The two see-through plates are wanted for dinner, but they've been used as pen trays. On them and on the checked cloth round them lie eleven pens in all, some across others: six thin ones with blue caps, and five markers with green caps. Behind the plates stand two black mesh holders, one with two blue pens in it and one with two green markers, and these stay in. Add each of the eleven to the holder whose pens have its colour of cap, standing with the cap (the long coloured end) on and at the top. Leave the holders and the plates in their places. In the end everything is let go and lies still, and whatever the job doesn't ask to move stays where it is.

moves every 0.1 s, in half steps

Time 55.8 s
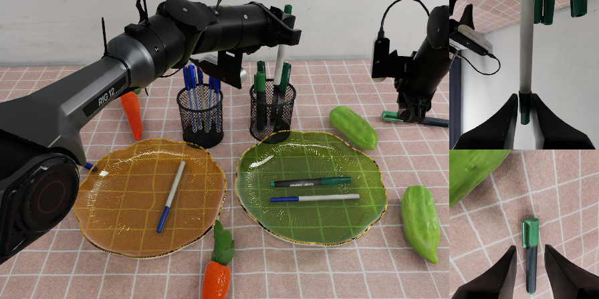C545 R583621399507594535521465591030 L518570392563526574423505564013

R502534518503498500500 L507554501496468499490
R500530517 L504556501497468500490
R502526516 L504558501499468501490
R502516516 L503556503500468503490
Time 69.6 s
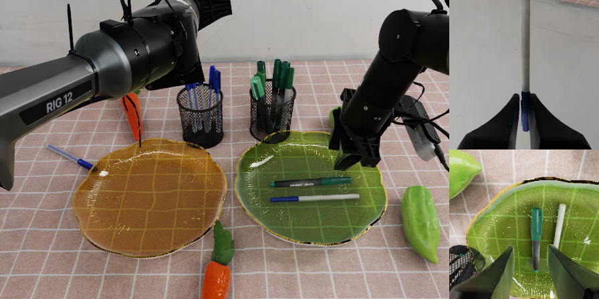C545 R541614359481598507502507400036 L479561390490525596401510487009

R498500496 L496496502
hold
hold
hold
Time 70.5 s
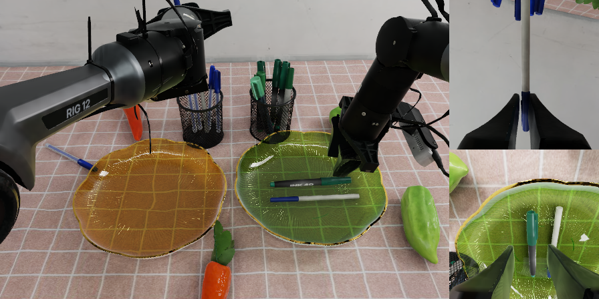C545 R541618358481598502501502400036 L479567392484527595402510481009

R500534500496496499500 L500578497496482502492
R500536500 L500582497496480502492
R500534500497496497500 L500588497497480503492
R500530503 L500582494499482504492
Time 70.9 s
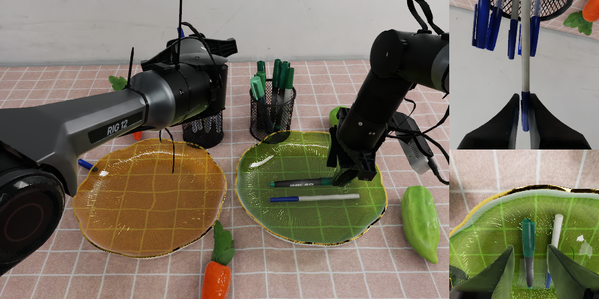C545 R541623357482598498502498400036 L479580392475529592405510471009

R500526503499498499500 L500568494500484503492
R499518504 L498548496502488504492
R499514504 L498538496502490504492
R499510504 L500530497503492503492
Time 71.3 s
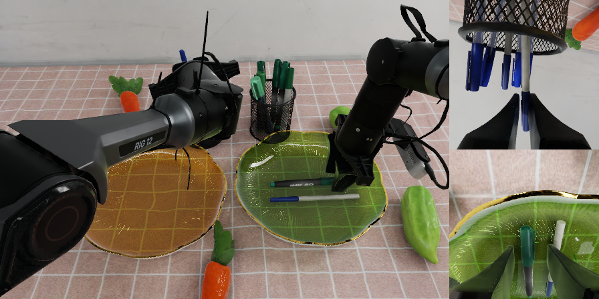C545 R541626357482598496502497400036 L479590392468530590407509464009

R497508506 L500524497503492503492
R499508504 L503518497506494503492
R500510503 L503514497506494503492
R499510501 L503508497506496503492
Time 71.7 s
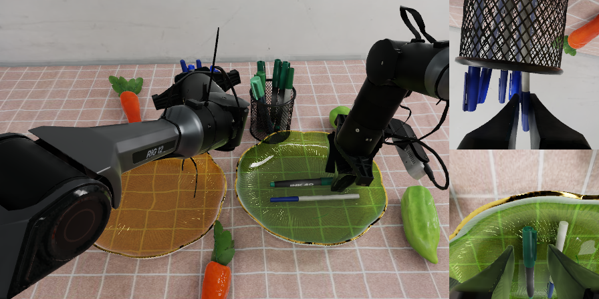C545 R541626357482598497502497400036 L479594391465529589408508461009

R499508501500498500492 L501508499
R499506501500498500492 L501508499503496503492
R499504501501498499491 L503510497503496503492
R499502504503498500485 L503506497503496503518
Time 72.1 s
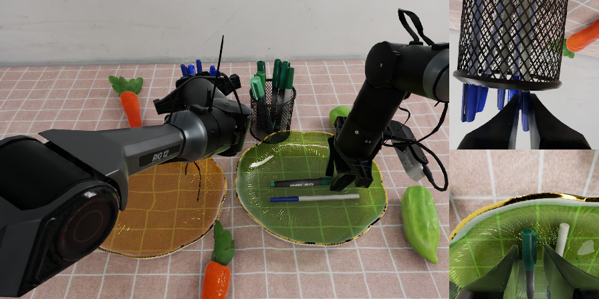C545 R541627357482598496502497400023 L479596392464529589409508460012

R499500504503498500485 L503502497504498501518
R500500503503498500488 L503496497504498501513
R499500501500498500490 L503494497
R500500500500500500491 L503496497
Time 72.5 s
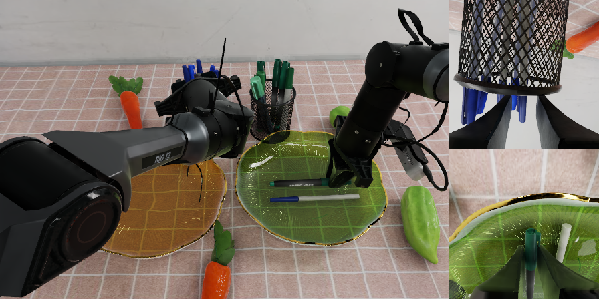C545 R541627357482598497503498400013 L479597392463528589409509459027

R499500499500500500495 L503496497
R499500501500500500495 L501496499
R500500500500500500495
hold
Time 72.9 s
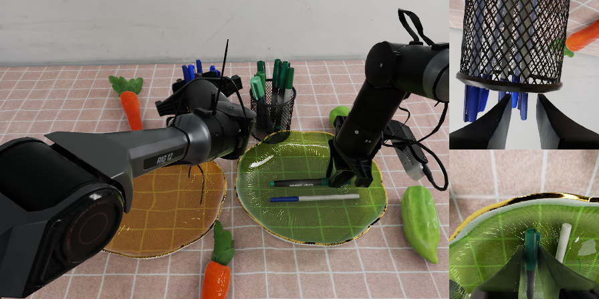C545 R541627357482598497503498400013 L479596391463527589409508459027

hold
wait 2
L508496480497504503500
L515490461494506503500
L526480429492512503500
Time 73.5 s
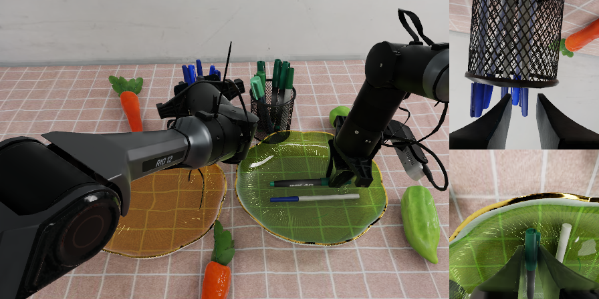C545 R541627357482598497503498400014 L481596388464528589408506461027

L533470407492514500500
L526472412495504482500
L515478426499492466500
L496488449501476446500
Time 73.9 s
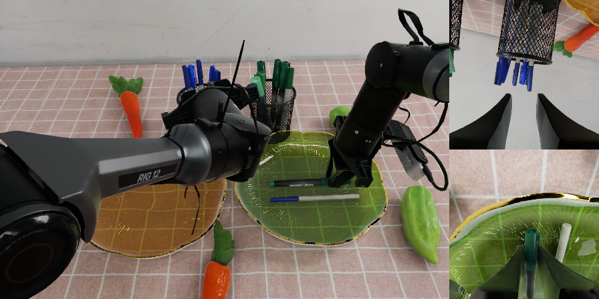C545 R541627357482598497503498400014 L486590375470532590408515463027

L484496465501466435500
L475502477502458425500
L475502482505454422500
L474498487506450421500
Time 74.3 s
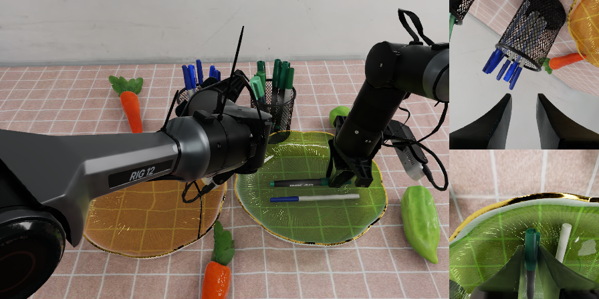C545 R541627357482598497503498400014 L484590371464543583431548446027

L470496491506448421500
L467498491508446422500
L460502493508444422500
R500484500 L459504494508442425500
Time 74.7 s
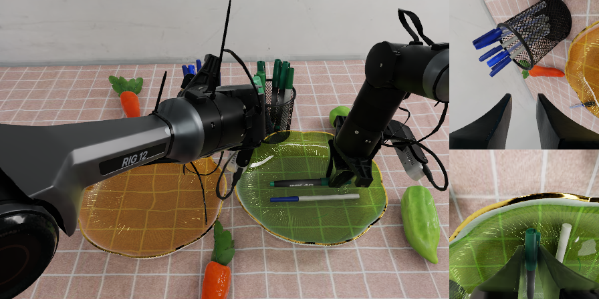C545 R541627357482598497503498400014 L480590370460555574474571434027

R500470500503500500490 L459506494508440425500
R490438513516492501490 L457508493508438428500
R482410525526482502490 L456512494507436429500
R471390542544464500490 L453512494508434430500
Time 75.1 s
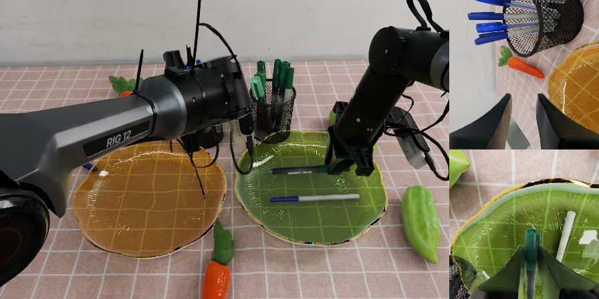C545 R539619360481598505508506401014 L472591370459567562525574437027

R463386550557450498490 L452514496507432432500
R460386556565444493490 L450518497507430435500
R459384563569444491490 L450520497507430438500
R461382565570444487490 L448526497507428440500
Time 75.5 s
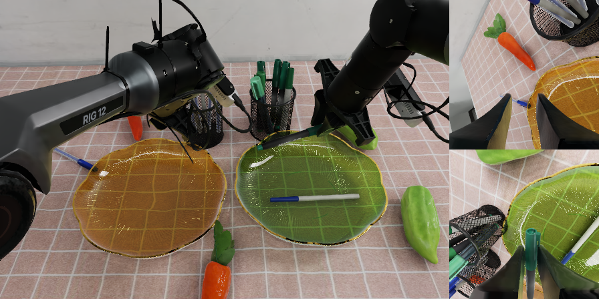C545 R533603369478593529537536414014 L464592370462578550569560460027

R461382565570444484490 L446530499506428442500
R463382562572446480490 L445532500506426442500
R463384559573446475490 L445532500506424445500
R465388558571448471490 L443532502506422448500
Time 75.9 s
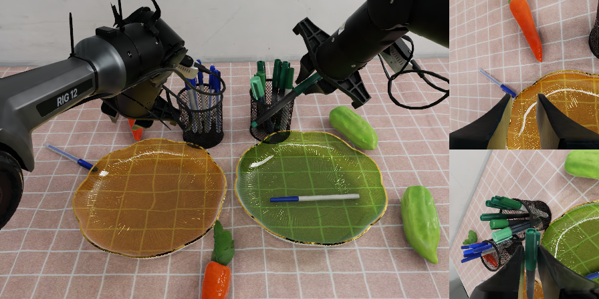C545 R526588379473580553564556448014 L453597371467587538593537497027

R465390555571450468490 L443534502504422449500
R467396552573452464490 L441534502503422450500
R469400548573454461490 L439536503504420452500
R471406545572456456490 L438536504504420455500
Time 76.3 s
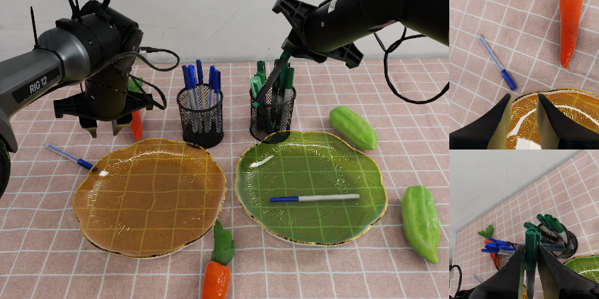C545 R521575388469563571584553489014 L442602371475593526591513540027

R473414540569460453490 L435536505504418455500
R475424535568462449490 L441534504502426460500
R477436533568464446490 L446530504503434465500
R482454527559470449490 L458524504501450473500
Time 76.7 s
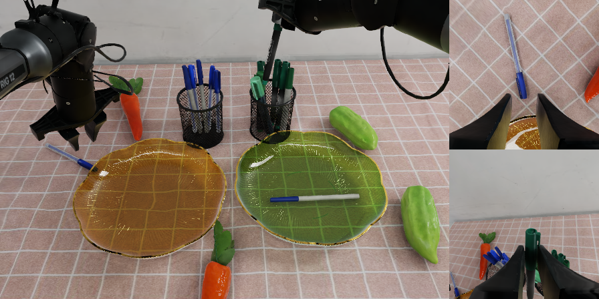C545 R517565394466545583593526524014 L430608371484597518568497573027

R485472522551474452490 L468518505502462480500
R489486514537482461490 L483510503501478487500
R492492512529486470490 L494504503503490491500
R494492506518492484490 L502500504503496494500
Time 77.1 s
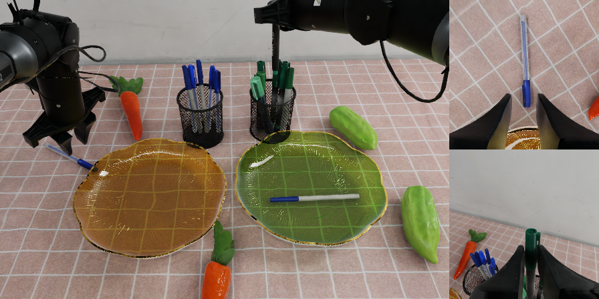C545 R516564396465536586593501538014 L427610371486598516559495581027

R496490504511496491490 L503498506503498494500
R497490503507498498490 L502498504
R497490503 L502498504
R497490503 L502500504
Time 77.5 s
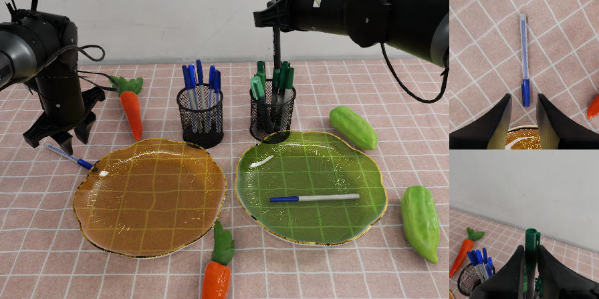C545 R515564397464535587592497539014 L427610371488598516558494581027

R499490501 L500498503
R499492501
R500496500
hold
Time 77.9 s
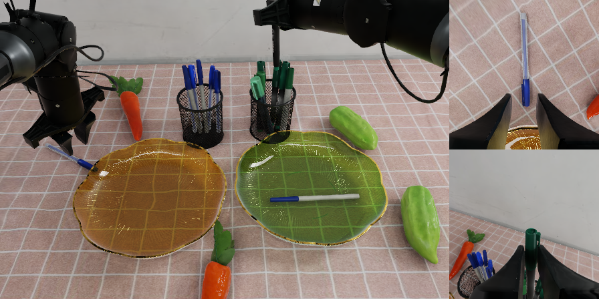C545 R515563397464533587592497539014 L427610371488598516557493582027

hold
hold
hold
R500528503 L500516506500496500500
R500558506499500499490 L500532508500492500500
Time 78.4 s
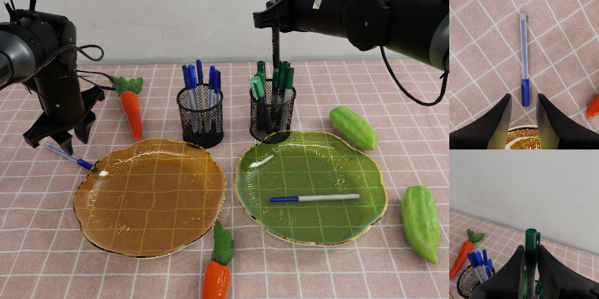C545 R515565397464533587592497539014 L427610371488598516557493582027

R500560506 L500534508500492500500
R499572507 L500536506
R500576508 L500536503
R502578510 L500538500497498500500
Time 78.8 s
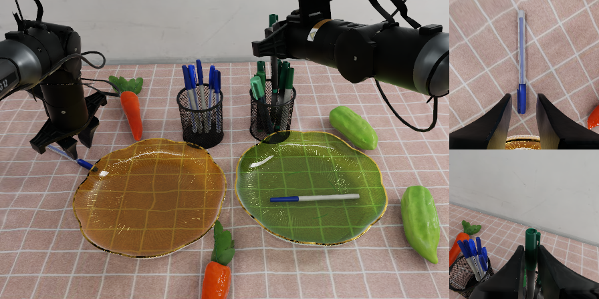C545 R515577398464534587592497539014 L427615373489598517554492583027

R502582510 L500542497
R502576507 L500542494493500502500
R503566508500502500490 L501536496
R504544507 L501528496
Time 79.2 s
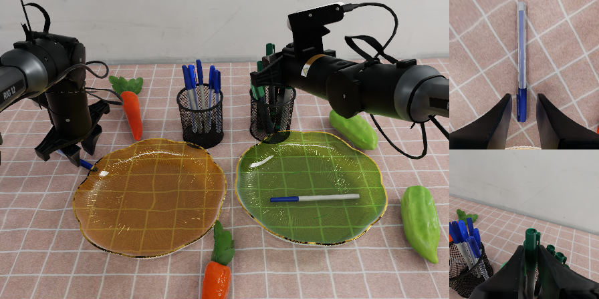C545 R515589398464535587592497539014 L427619373489598515554494584027

R506536506 L501524496
R504530504 L500520494
R503530506 L500520494
R503528506 L501520493
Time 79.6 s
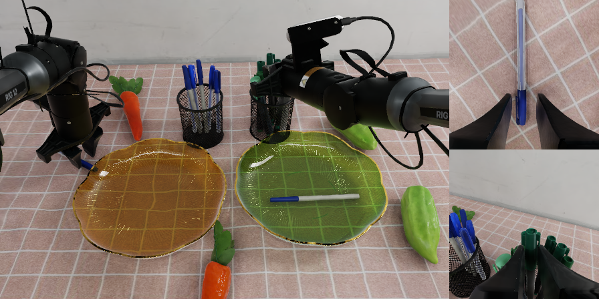C545 R515594399465534587592497538014 L427620373489598515555494584027

R504526504 L501520493
R503520503 L501518493
R503518503501500501490 L500516494496498502494
R504518504 L500514494496498502494
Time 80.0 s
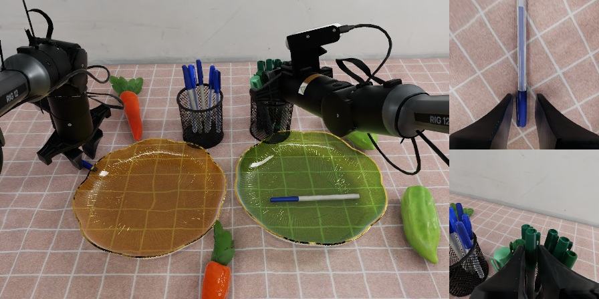C545 R515597399465534587592497538014 L427621373489598515554494584024

R506520503 L500512494
R506516503500500500514 L498508496499500501487
R506510503500500500512 L498504496499500501492
R506506503500500500508 L498502496499500501491
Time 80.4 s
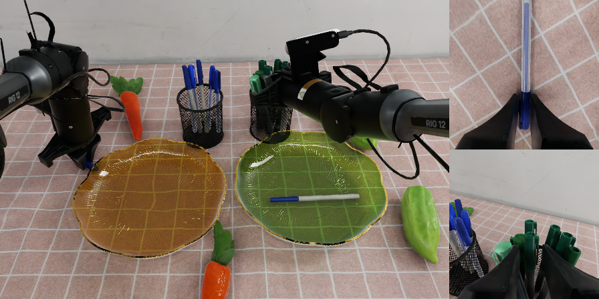C545 R515598399464533587592497539024 L427622372488598514553495584011

R506506503 L499502499499500501492
R507506501 L499502499499500501493
R509508503 L500502497500500500495
R506508503 L501502499500500500495
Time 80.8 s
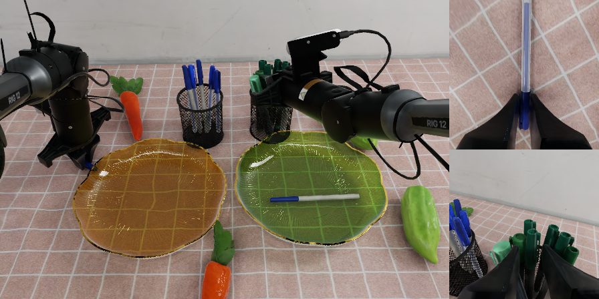C545 R515599399464533587592497539024 L427622372488598514553495584010

R504506501
hold
hold
hold
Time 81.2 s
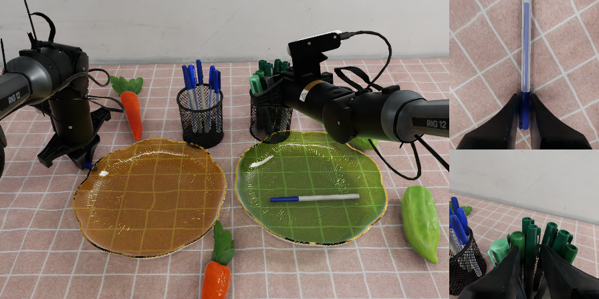C545 R516599399464533587592497539024 L427622372488598514553495584010

hold
R507494484499500499500 L499486499
R513488469496500499500 L499470499
R525476441493500496500 L504440501507492490491
R532460423494500494500 L511410505514484480491
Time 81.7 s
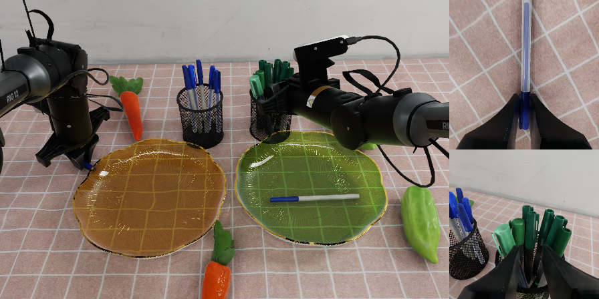C545 R519599393465537586592497539024 L427620371489599513552495585010

R533458413493496485500 L530384518529472461491
R530466410488492475500 L542374523537462447491
R523480415485484461500 L559370528539458435491
R516490419482478450500 L569372532539458432491
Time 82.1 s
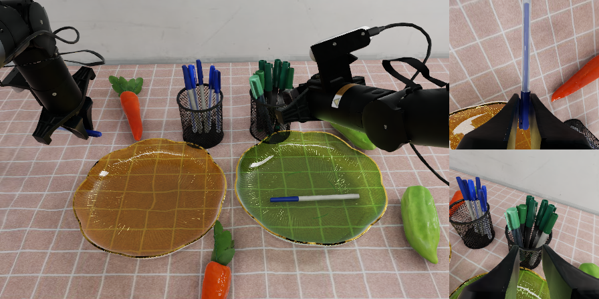C545 R524594379466547582589487544024 L433602373511595529529469591010

R508516422476472438500 L582370536538460428491
R504536424470468433500 L589366537536462427491
R495542427470464433500 L596364538532464423491
R491536434470460436500 L599362541529466420491
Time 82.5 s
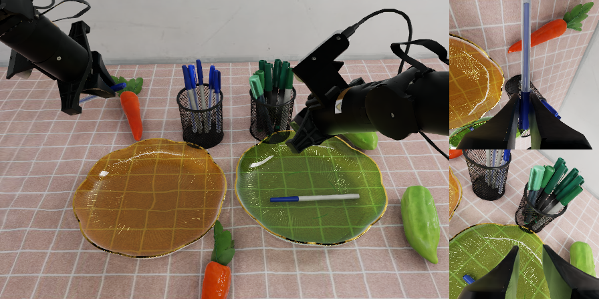C545 R525600367474570567571467562024 L447584377537579549492450586010

R488534437470458439500 L602366541523468417491
R488536439470458439500 L604370541519470416491
R489548442466456437500 L604384538509472415491
R490554444463456437500 L603394534503474415491
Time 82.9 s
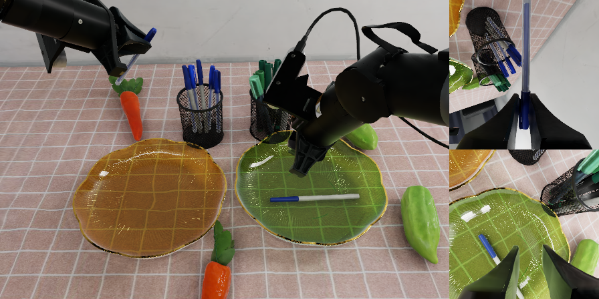C545 R524605358486586549541460582024 L463569383557553563455456578010

R493550446463456440500 L591414532492474415491
R496544449464458442500 L583436532485474417491
R497534456467462447500 L563464527480476426491
R500526462470466453500 L547482523477478434491
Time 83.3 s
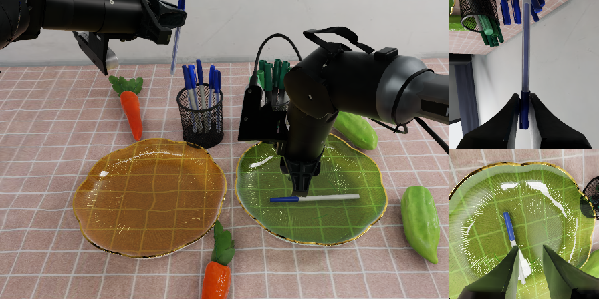C545 R523612352504595531510469594024 L476562387565534568432488572010

R503516470476476464500 L527488518480482451491
R504510476481482474500 L516490515485486464491
R502504483488490483500 L507486510492492479491
R503500489493494490500 L502484507498496487491
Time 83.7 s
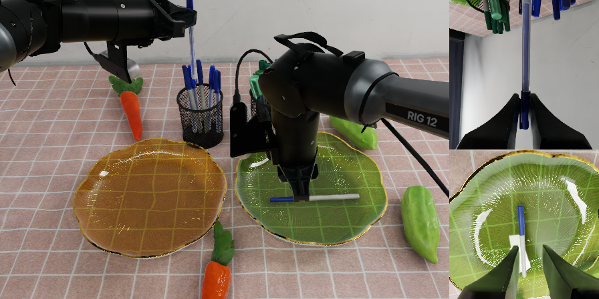C545 R523614350514596524498476597024 L480564388566529569426507567010

R501498490494496494500 L500484506501498493491
R500498492496496496500 L502484504503498494491
R500500492 L500484503504498496491
R501500490 L499484504
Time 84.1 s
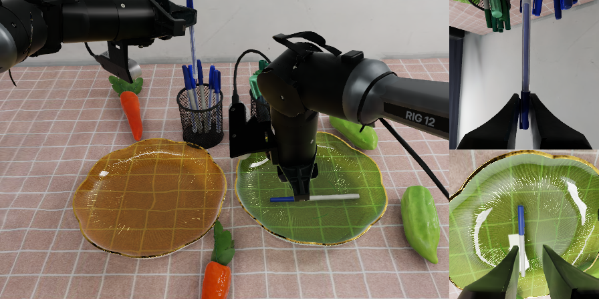C545 R523614350514596524496476597024 L480563389566528570426508567010

R500500492 L500486503
R500500494 L500488503
L499490501
L500492500
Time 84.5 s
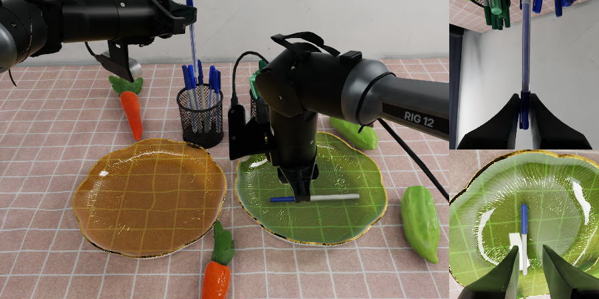C545 R523614349515596523495478597024 L480563389566527570426509566010

L500492500
L500494500
L500494500
L500494500
L500494500
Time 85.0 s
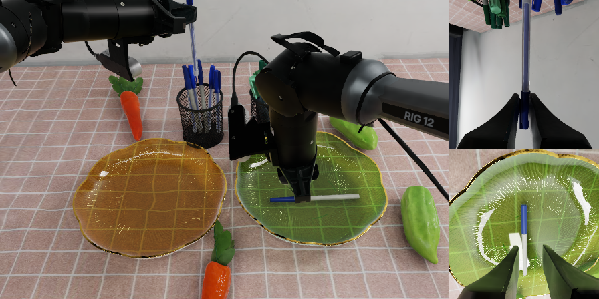C545 R523614349515596523495478597024 L480562389566527570426508566010

hold
hold
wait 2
R499516501497502497500 L494530500499506501491
R500534503494504497500 L490560502497510503491
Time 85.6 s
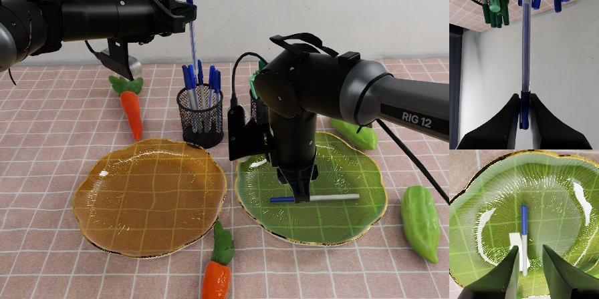C545 R523615349515596522495478598024 L480562389566526570426507567010

R500532503494504497500 L493562502497510503491
R503532503496504496500 L487584502493512502491
R499528504497504497500 L486596500494514500491
R499528504497504497500 L484602499494516500491
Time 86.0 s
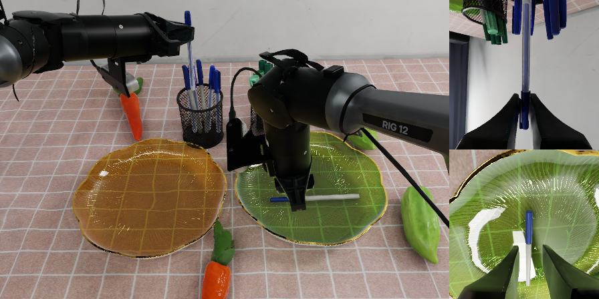C545 R523621349518597519496482598024 L477573390570527566430506571010

R500528506497504497500 L484604499494516497491
R502524504 L486596498496514496491
R502520504499504499500 L489582495496512496491
R500514506 L491562495497510497491
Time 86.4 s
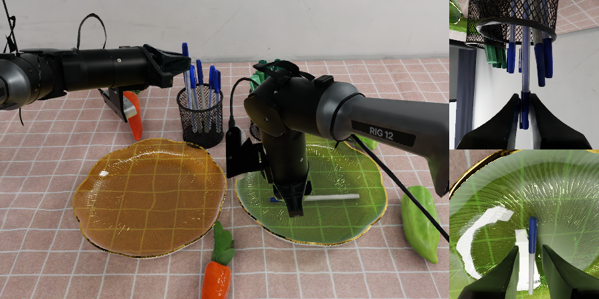C545 R523625349520597516496484599024 L475586391574527561435507576010

R500510506 L494552494498508496491
R500508506500502500500 L494546494498508496491
R500506506 L494544494498506496491
R500504506 L493542493496506496491
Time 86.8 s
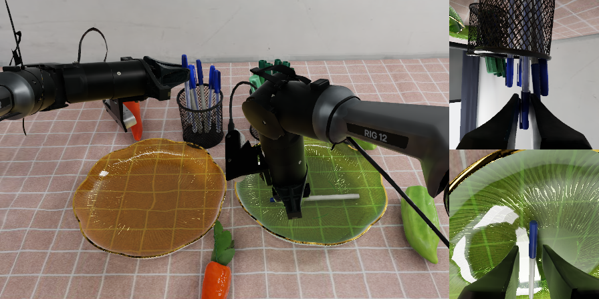C545 R523626349520597515496485599024 L474591391576526560437507577010

R499504504 L494538492496504496491
R499502504 L496532493496504496491
R499502504501502501494 L496532493497504497491
R500502506501502501494 L496532493497504497491
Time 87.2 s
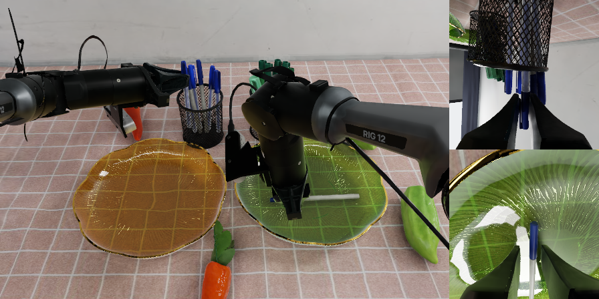C545 R523627349521597515496485599021 L474594391577525559438507578010

R500502506 L496532493498504496491
R499502504501502501488 L496528493496504496515
R499502504501502501492 L497524492496504496515
R499502504501502501492 L500520492496502496511
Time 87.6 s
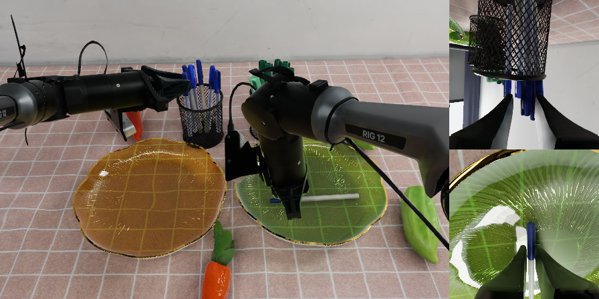C545 R523627349521597515496485599009 L473596391577524558439507579024

R500502503500502500493 L500516492
R500502503500502500494 L500516492
R501502501500502500495 L500516492
R501502501500502500495 L498514493
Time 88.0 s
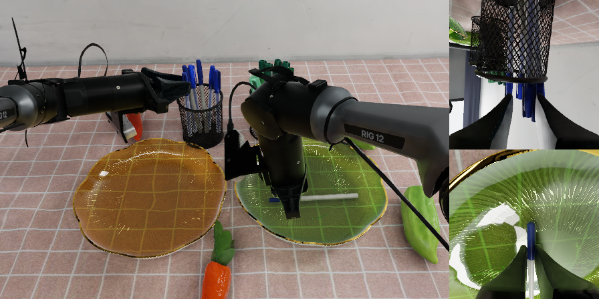C545 R523627349520597516497485599008 L473597390578524558439508579024

L498510496
L499506499
hold
hold
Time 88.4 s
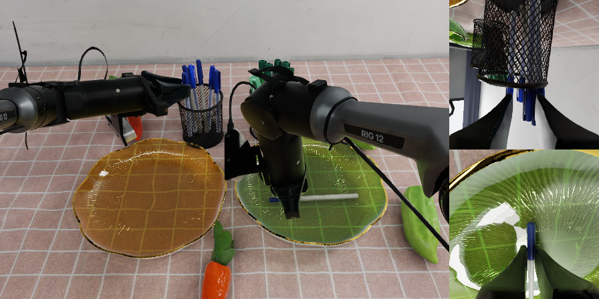C545 R523627349520597516497485599008 L473598390578524557439509579024

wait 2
R500486500501500501493 L488498492497498500500
R500470500503500503493 L476496485494494500500
R496436504512506514493 L455486471496492507500
R490402510522512523493 L441472463500490514500
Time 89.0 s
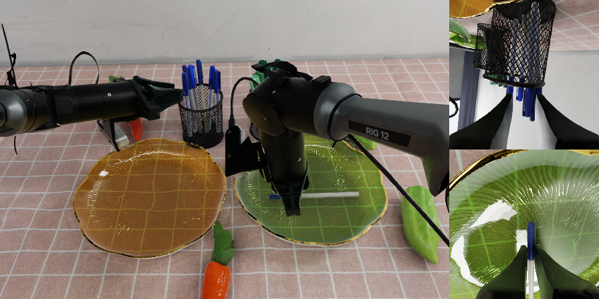C545 R523623350518597517500482598008 L469598387576527559437512577024

R478376526535524542493 L428468451506490528500
R464370538542532554493 L422472443511490541500
R452366554546534562493 L418476436517492552500
R445362561546534568493 L418476433521494559500
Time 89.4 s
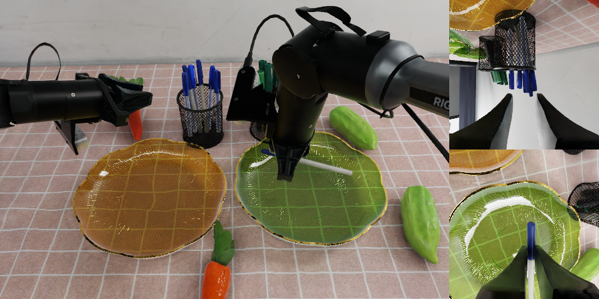C545 R517604356497593536524465591008 L457592376567537564433494574024

R438360568544534570493 L418476430523496563500
R434354572544532572493 L417474427522496565500
R430352577542530575493 L419472429523498566505
R427348580540528577493 L419470431524498564505
